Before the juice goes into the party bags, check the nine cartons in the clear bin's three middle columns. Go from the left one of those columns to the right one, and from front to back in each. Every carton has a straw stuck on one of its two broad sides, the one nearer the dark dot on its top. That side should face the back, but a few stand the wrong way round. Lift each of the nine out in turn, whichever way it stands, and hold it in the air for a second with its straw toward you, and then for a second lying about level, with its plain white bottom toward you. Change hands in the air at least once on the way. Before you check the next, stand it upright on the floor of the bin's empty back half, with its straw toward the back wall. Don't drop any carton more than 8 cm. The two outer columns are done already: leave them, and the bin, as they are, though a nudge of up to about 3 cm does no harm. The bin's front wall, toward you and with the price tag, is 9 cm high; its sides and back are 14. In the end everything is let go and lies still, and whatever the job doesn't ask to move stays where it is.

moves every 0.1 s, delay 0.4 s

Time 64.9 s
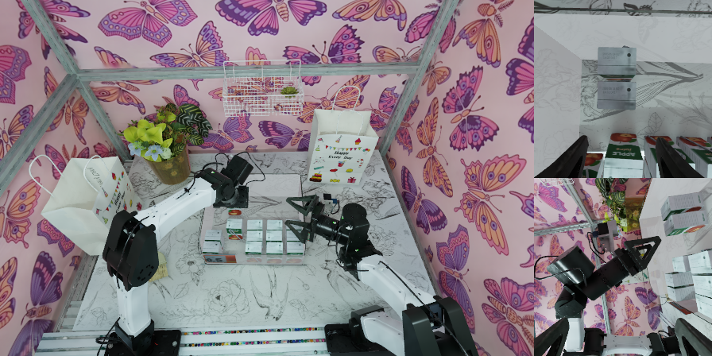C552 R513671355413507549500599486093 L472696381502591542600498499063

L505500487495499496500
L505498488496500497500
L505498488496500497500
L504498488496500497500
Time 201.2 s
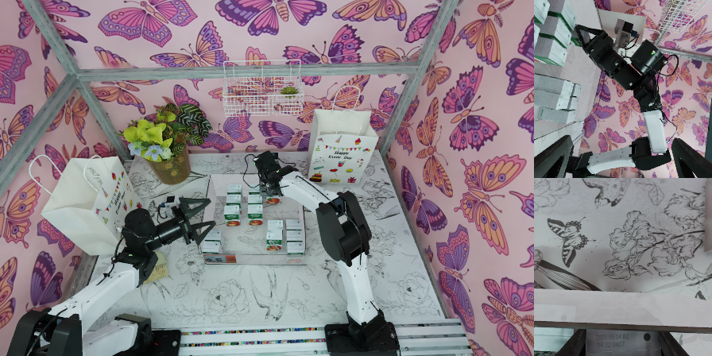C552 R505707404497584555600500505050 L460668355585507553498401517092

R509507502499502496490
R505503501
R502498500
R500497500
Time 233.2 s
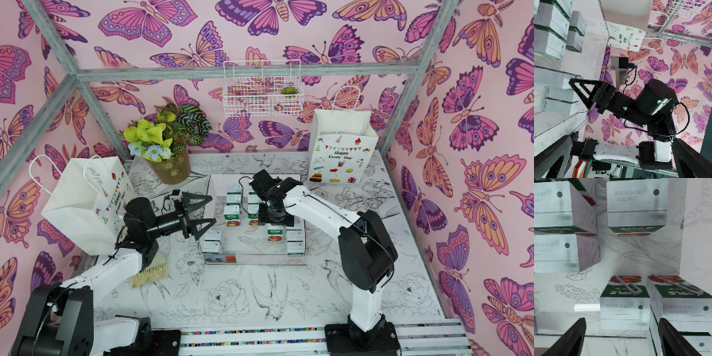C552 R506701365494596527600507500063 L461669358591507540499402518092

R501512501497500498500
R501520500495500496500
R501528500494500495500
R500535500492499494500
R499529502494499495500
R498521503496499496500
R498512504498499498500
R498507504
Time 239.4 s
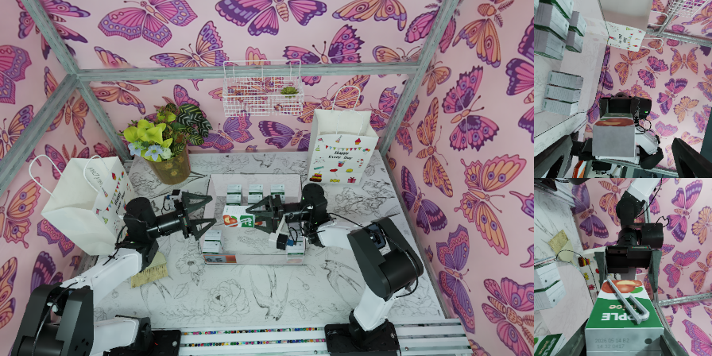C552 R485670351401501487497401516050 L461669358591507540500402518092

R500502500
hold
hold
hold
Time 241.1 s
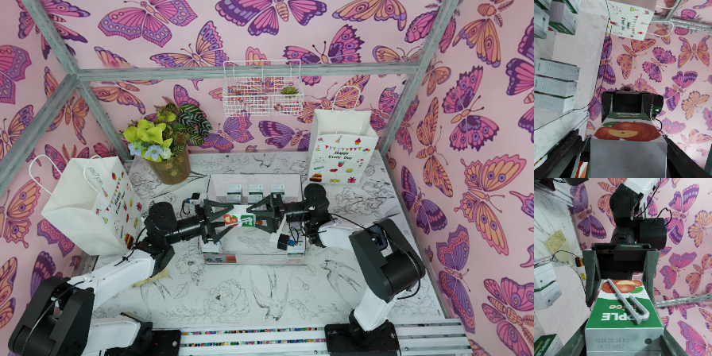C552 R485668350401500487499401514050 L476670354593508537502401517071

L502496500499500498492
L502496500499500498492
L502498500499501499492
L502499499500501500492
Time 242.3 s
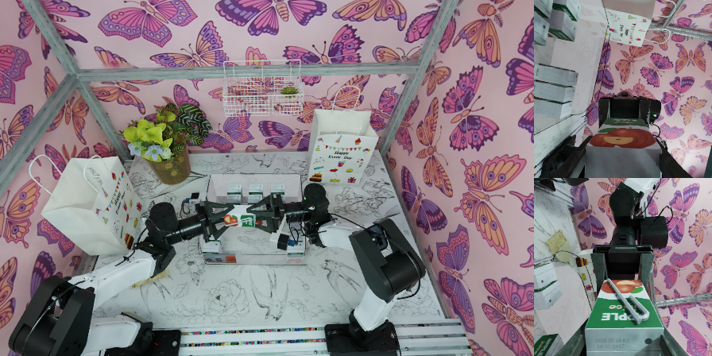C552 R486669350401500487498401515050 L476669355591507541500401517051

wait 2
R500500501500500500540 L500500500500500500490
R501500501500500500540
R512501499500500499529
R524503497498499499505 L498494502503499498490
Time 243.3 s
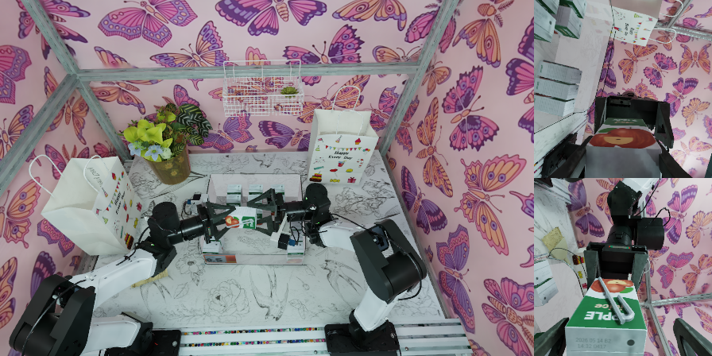C552 R487667351401499489500401511091 L477671355591510539502402520050

R510508500473494496500 L501493504550493522490
R509510506459495494500 L501492505564491531490
R510511512442496493500 L500493506573490539490
R509511516431496492500 L498495509576489544490
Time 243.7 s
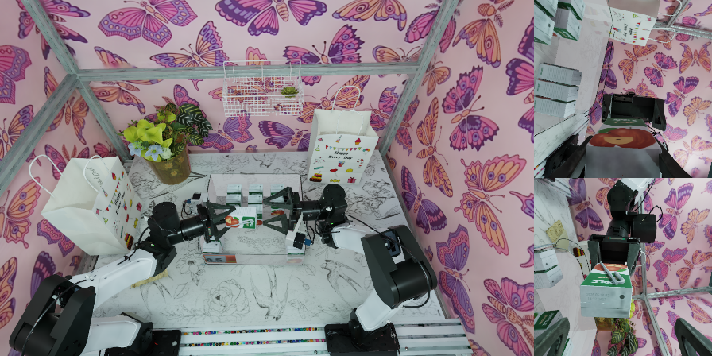C552 R497666352400498491501400510092 L477671355591510541504401515050

R509512517423496492500 L497498511575488549490
R509511517419496492500 L496498512575487553490
R509511515417496492500 L496497511573487557490
R508512514416496492500 L495496512572486560490
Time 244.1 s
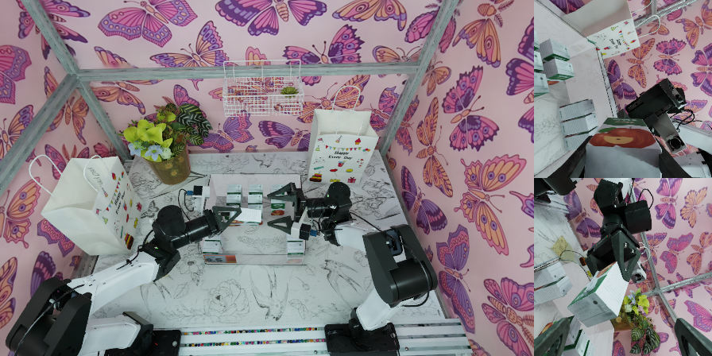C552 R500665354400498490498408539092 L480669355586510549532413463050

R506513509415496492500 L494495513569486563490
R504514506414497493500 L493495514567486565490
R502514503414497493500 L492494513563487568490
R501512502415498494500 L492493513561487570490
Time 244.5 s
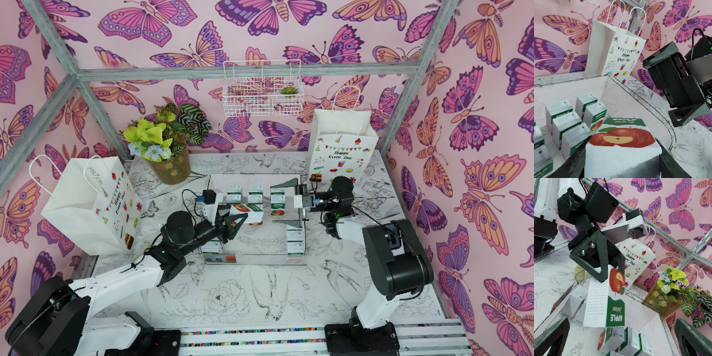C552 R503665360400498491493453588092 L482670357577513563564478426050

R501509502416499494500 L492488511555488566490
R501506501417499495500 L492487510549488562490
R501503501420500496500 L492486509537490546490
R501502501422501496500 L492486508526492532490
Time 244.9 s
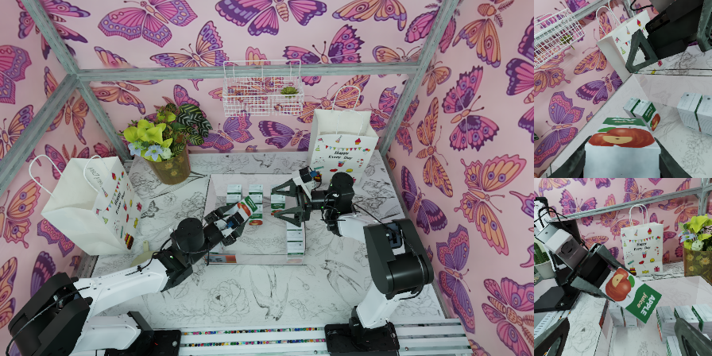C552 R504667362400498492492525596092 L483673358563516576554561442050

R501502501434501497500 L493485507517494517490
R501502501445500497500 L496485505512496508490
R501503501463500498500 L498486504508497503490
R501503500476499499500 L499486503506498501490
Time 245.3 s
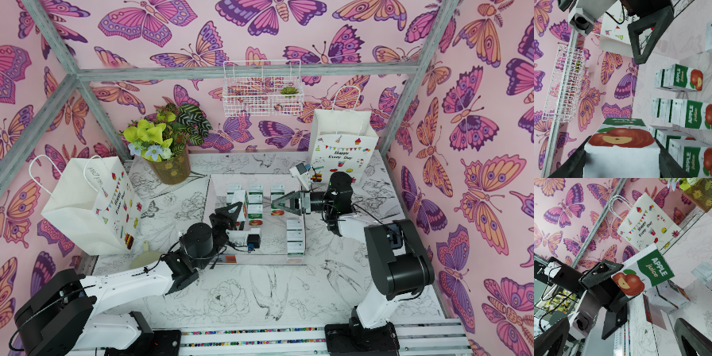C552 R504669361400498494495584554092 L482674360551516585509597476050

R501501500486499499500 L500487502505498499490
R501500500492499500500 L500487502505498499490
R501500500495499500500 L500489502504499498490
R501500500496499500500 L500492502503499498490
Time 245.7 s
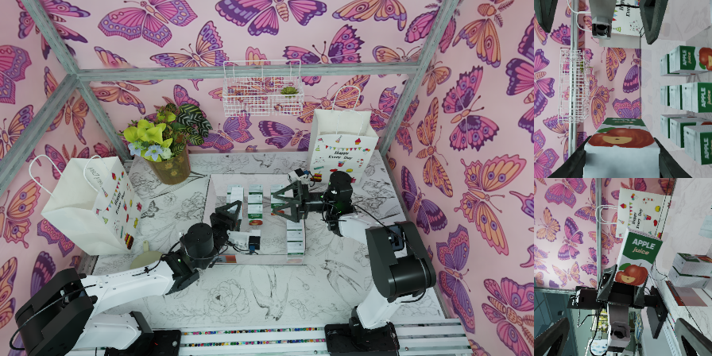C552 R504670361400498496498600509092 L480674361546515587497599484050

L500495501
hold
hold
hold
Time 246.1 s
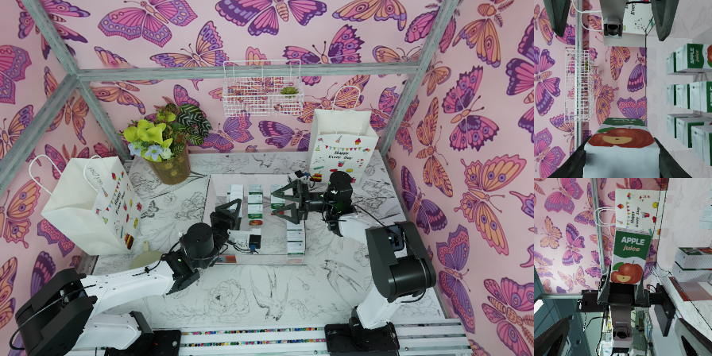C552 R504670361400498497498600501092 L480671361546512588498599488050

hold
hold
hold
hold
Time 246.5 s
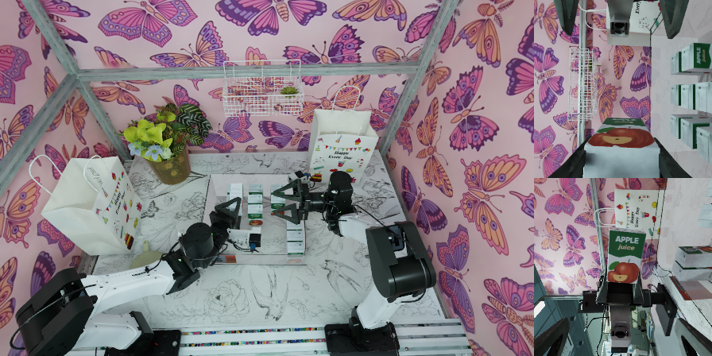C552 R504670361400498497498600499092 L480670362545510589499599489050

L501501496500508500490
L502501493500515500490
L505502484501530500490
L504502476501541500490
L508503465502552500490
L514504456503560499490
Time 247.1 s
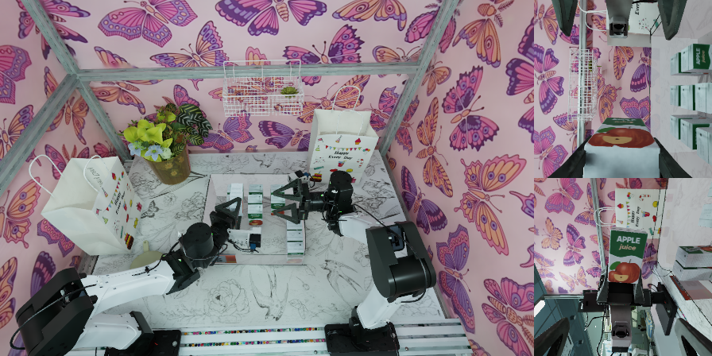C552 R504669361400498496498600500092 L481670361547510588498599489050

L518505449503565498490
L518507445503567498490
L516503448504561498490
L510496452505553496490
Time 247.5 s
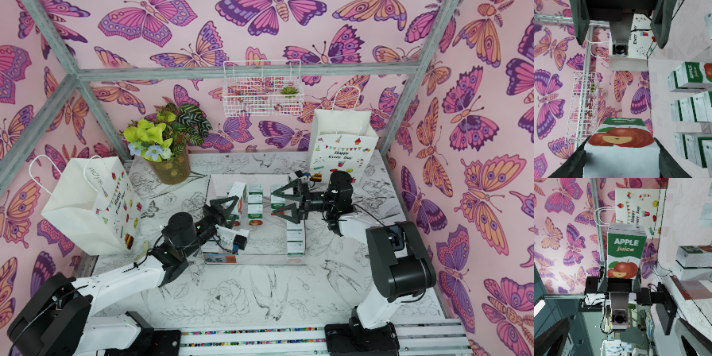C552 R504669361400498496498600500092 L479669361571508570497600491050

L504494461505538497490
L499499470502526499490
L496503480499515501490
L496506488497509501490
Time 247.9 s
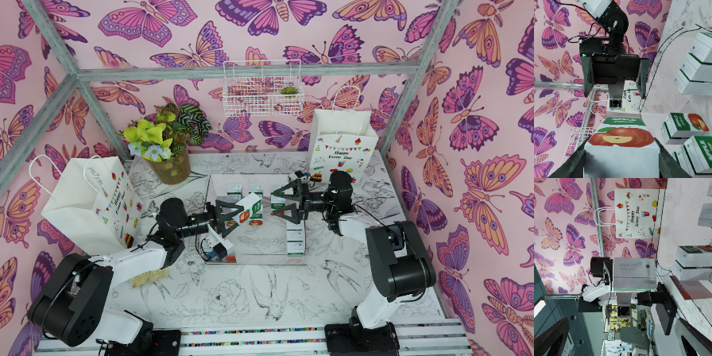C552 R504670361400498496498600499092 L484671352597505523496600493050

L496509493496505502490
L496510496495503502490
L497510498494501502490
L498509498494500502490
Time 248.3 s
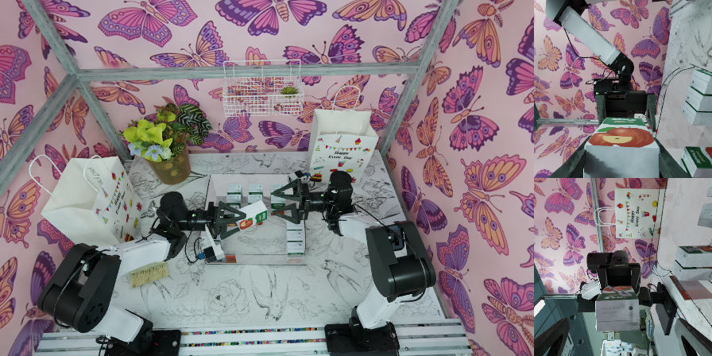C552 R504670361400498496498600500092 L485668345600501498499600501050

L499509499495500502490
L499508499495500502490
L499507499496500502490
L499505499497499501490
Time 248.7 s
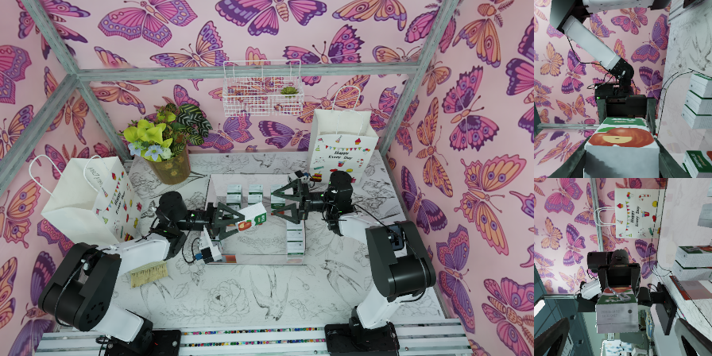C552 R504670361400498496498600500092 L485668344600500494500600502050

L500503499
hold
L500498501
L501497501
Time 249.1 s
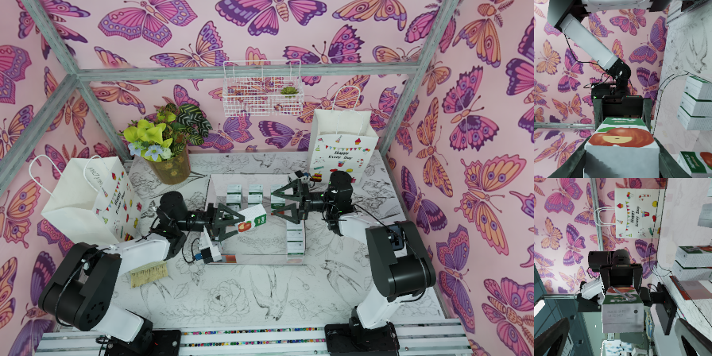C552 R504670361400498496498600500092 L485669343600502494498600498050

L501497501
L500497501
L500497500
L500497500
L500497500
L500497500
R497501498500500500495 L500498500
R494501496500500500495 L500498500
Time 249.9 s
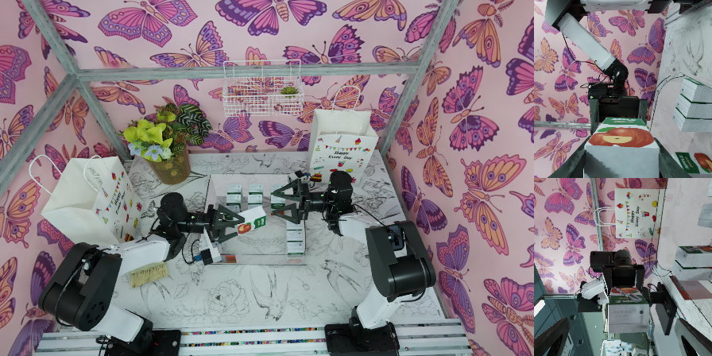C552 R504670361400498496498600500092 L484670343600502494498600496050

R481503488500499500492 L500498500
R471505480500499500492
R463506474500499500492
R464505473500500500492
R476500483501502501492
R487495491502503501492
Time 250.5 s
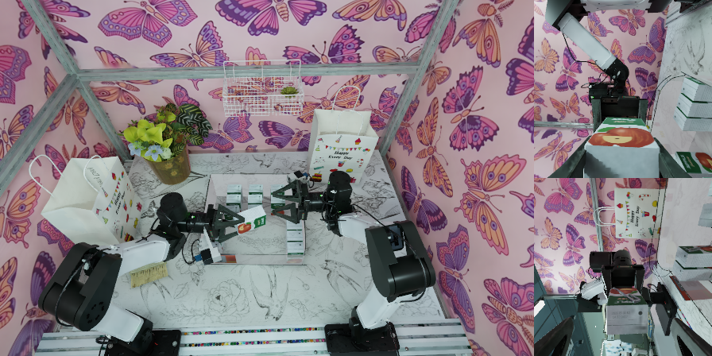C552 R502670360400498495498600499084 L484670343600502494498600497050

R496494496503504501492
R498495496502503501492
R498496495501502501492
R498498495501501501492
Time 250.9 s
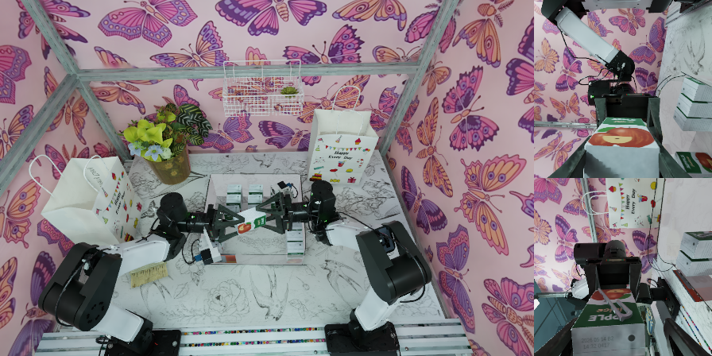C552 R492673353400500492500600497072 L484670343600502494498600497050

R498499494500501500492
R499500494499500500492
R499501495498500500492
R499503496498499499492
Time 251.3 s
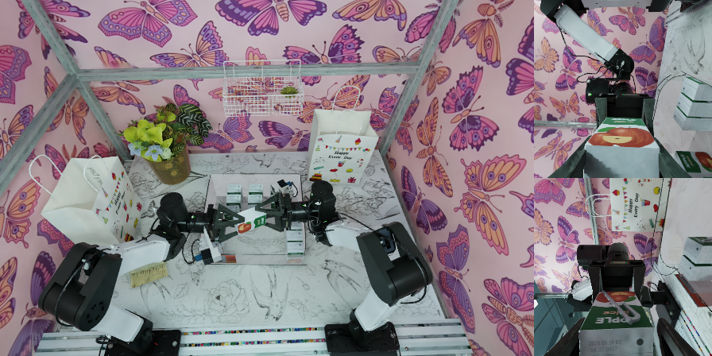C552 R491672354400499494499600500060 L484670343600502495498600496050

R499503496498498499492
R499502497499498499495
R499502497499498499506
R499502497
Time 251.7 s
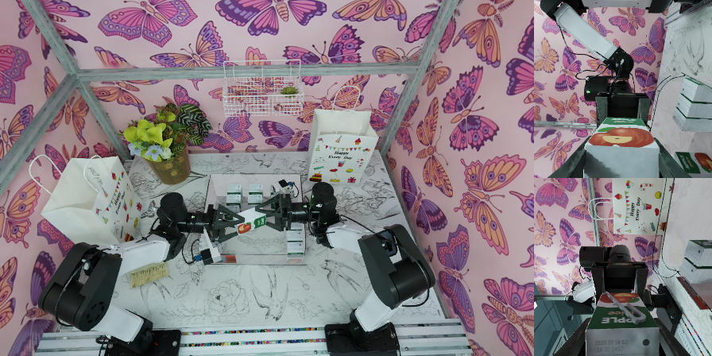C552 R491671353400498496498600501052 L484670343600502494498600496050

R499502497
R499502497
R499502498
R499502498
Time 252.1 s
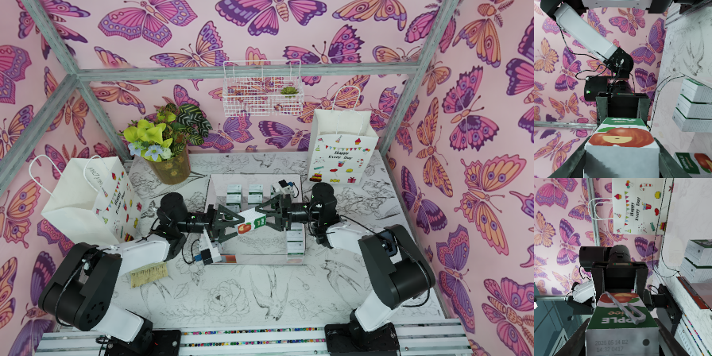C552 R491671353400499497499600501051 L484670343600502494498600496050

R499502498
R499502498
R499502498
R499502498
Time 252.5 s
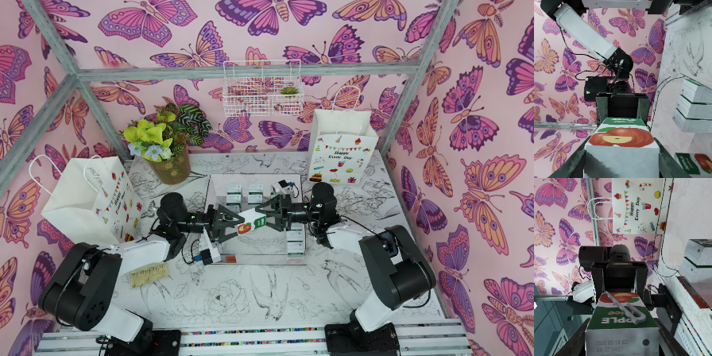C552 R491671353400499496499600501051 L484670343600502494498600496050

R499502498
R499502498
R499502498
R499502498499499500490 L500499500501500500540
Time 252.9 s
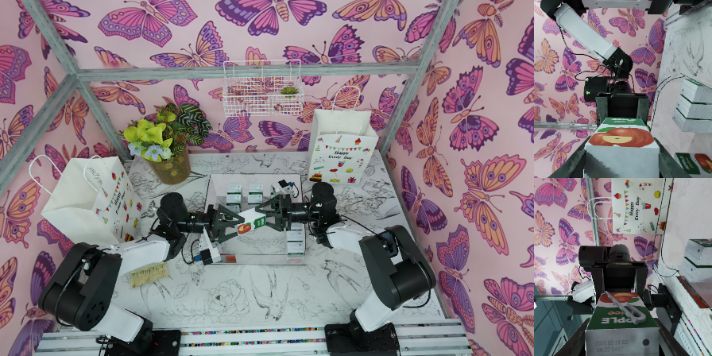C552 R491671353400499496499600501051 L484670343600502494498600496050

R499502498 L499499500501500500540
L488500495499500500528
R504494507504503502490 L476507489495501502500
R504494508504503502490 L463508484495499502500
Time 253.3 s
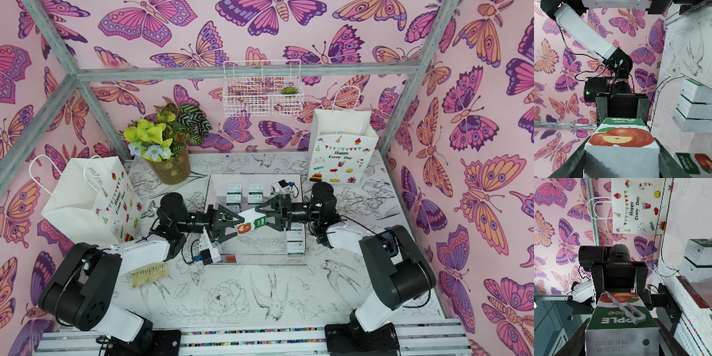C552 R491671353400499496499600500051 L484670343600502494498600497057

R505494509503504502490 L457509480495499502500
R508497517504506496490 L460511486494492502500
R512499525505508490490 L465513494492486501500
R519498538510514474490 L466517502489477501500
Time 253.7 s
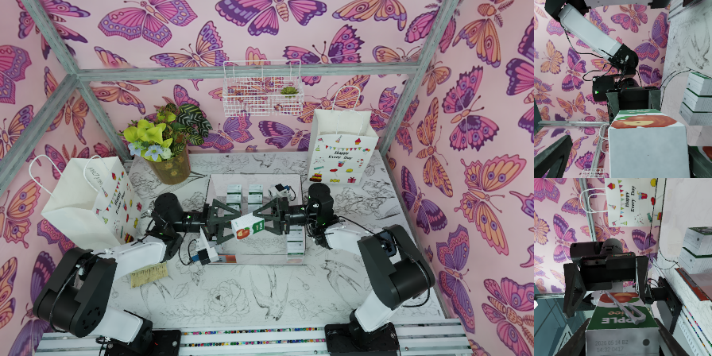C552 R490673350400500491500600497050 L481667343600501498499600502092

R524492545518518460490 L465522511486470500500
R530498545522520444490 L465523516484467499500
R537513543521522429490 L467526519483468499500
R544531541519522418490 L477529517481477499500
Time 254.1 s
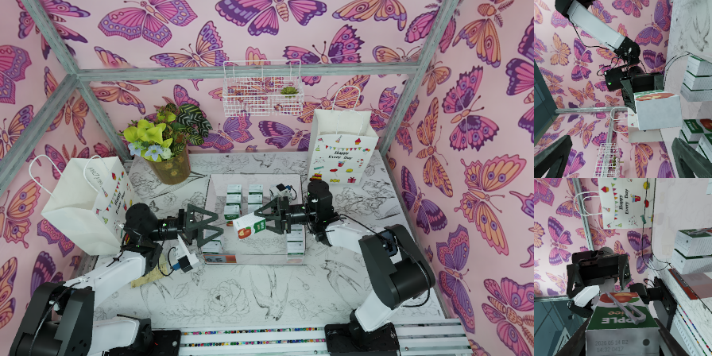C552 R491675354400506494506600496050 L468664341599499512500599510092

R549544539516521411490 L484532515480484499500
R550553527510519412490 L492534510480492499500
R553551520506519417490 L495535506480496499500
R549533512505515435490 L498532503482499500500
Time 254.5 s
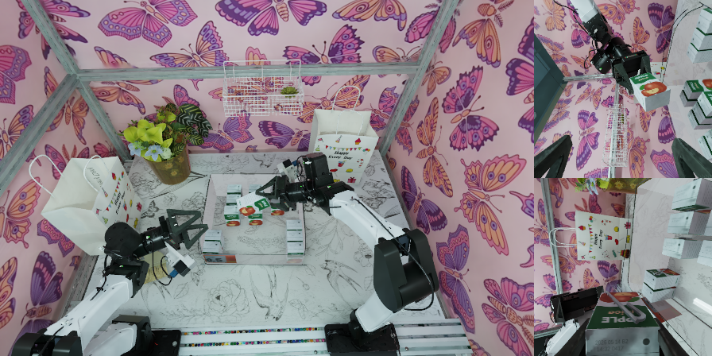C552 R495669370411542517544589511050 L457661343590494542499599515092

R542512510507512451490 L499531501482500500500
R536508507508509470490 L500530500483501500500
R528513508508507482490 L500528499484501500500
R520527508507506490490 L500525499486501499500
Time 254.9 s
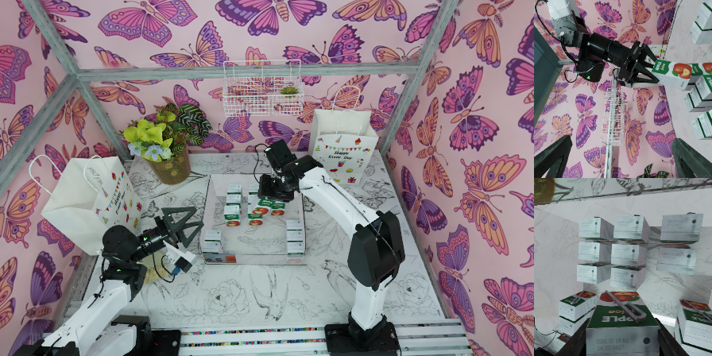C552 R499684377468590531595531509050 L454662346585495552499599512092

R514537508507505494490 L500520499489501499500
R508530515509504497490 L501512499493501500500
R504522521510504499490 L501504499497501500500
R502510527511504500490
